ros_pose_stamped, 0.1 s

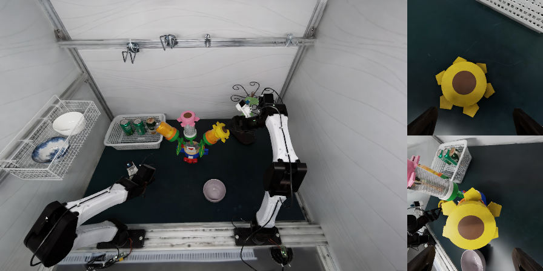R 406 -210 299, 31 71 -64, 39 -71 -59, 87. L 265 270 68, 61 33 -72, 53 -84 6, 88. Camera -135 -60 882, 65 -1 -76, -2 -100 0
right_pose: {position: {x: 0.4057, y: -0.2097, z: 0.2990}, orientation: {x: -0.896, y: -0.125, z: -0.224, w: 0.363}}
right_gripper: {position: 0.0874}
left_pose: {position: {x: 0.2652, y: 0.2699, z: 0.0684}, orientation: {x: -0.887, y: -0.268, z: -0.368, w: 0.076}}
left_gripper: {position: 0.0878}

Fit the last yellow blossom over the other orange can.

right_pose: {position: {x: 0.4036, y: -0.2087, z: 0.3030}, orientation: {x: -0.894, y: -0.126, z: -0.228, w: 0.364}}
right_gripper: {position: 0.0886}
left_pose: {position: {x: 0.2595, y: 0.2812, z: 0.0614}, orientation: {x: -0.886, y: -0.264, z: -0.364, w: 0.108}}
left_gripper: {position: 0.0883}
